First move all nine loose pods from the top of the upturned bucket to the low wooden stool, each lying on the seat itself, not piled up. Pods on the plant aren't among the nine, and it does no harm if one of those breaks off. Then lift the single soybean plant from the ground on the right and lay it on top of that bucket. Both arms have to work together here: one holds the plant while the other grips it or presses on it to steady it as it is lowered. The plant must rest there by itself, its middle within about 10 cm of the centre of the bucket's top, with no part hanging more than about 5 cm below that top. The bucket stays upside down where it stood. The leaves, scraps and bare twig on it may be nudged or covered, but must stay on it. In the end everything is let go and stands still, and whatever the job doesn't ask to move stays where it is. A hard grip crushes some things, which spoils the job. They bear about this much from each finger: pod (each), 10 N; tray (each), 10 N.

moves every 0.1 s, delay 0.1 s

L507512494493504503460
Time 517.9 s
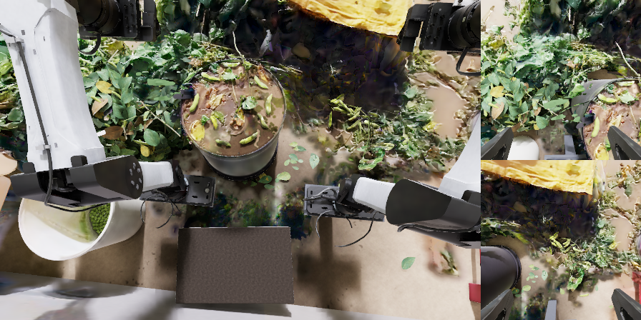C577 R581615331506588547599500488095 L443615342506589545600498491095

L514523488486508505460
L520534482481510506460
L521538479479511507476
L519537477480510507485
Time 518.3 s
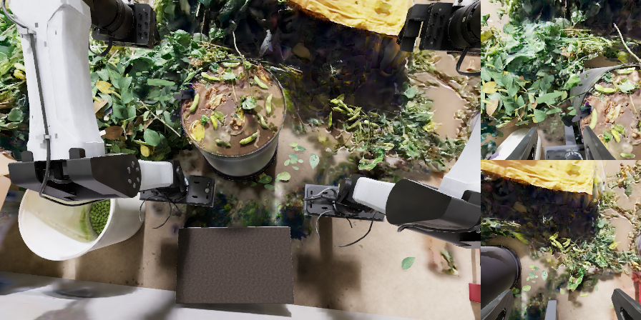C577 R581615331506588547599500488095 L449623338506595530598499482035

L518535477481508506500
L518534477482506505500
L519533477483505504500
L519530477486503504500
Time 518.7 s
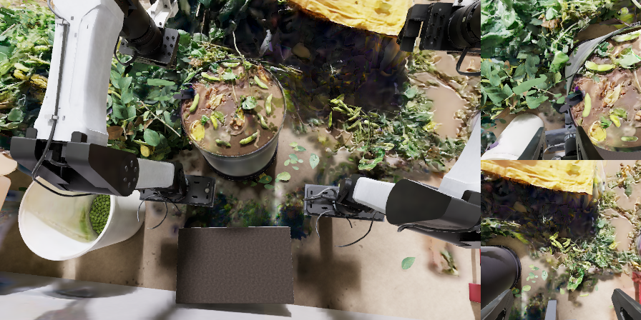C577 R581615331506588547599500488095 L456635332504599511596499471032

L517525479489502503500
L514520482492500503500
L510514487494499502500
L508511491497498501500
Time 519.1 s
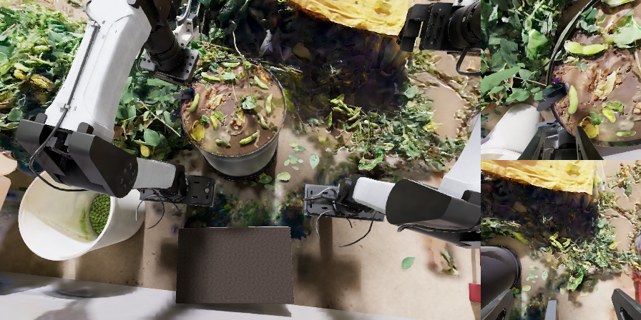C577 R581615331506588547599500488095 L462642325501600499595498468032

L507510494
L506509495
L506507496
L505504497
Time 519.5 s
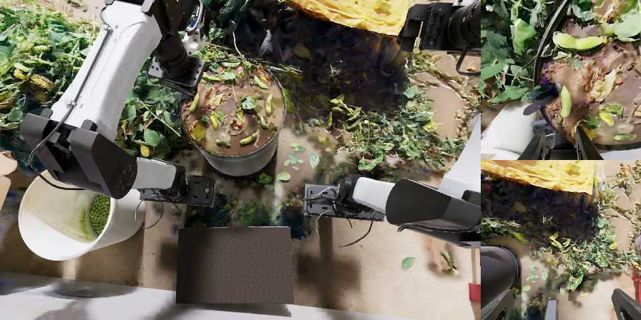C577 R581615331506588547599500488095 L463646324501600496595498469032

L505504497
L505504497
L504503497
L503501498
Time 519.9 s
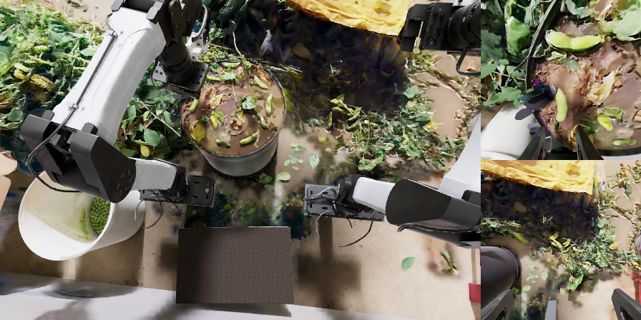C577 R581615331506588547599500488095 L465648323501600497595498469032

L502499499
L501498499
L501498499
L501498498
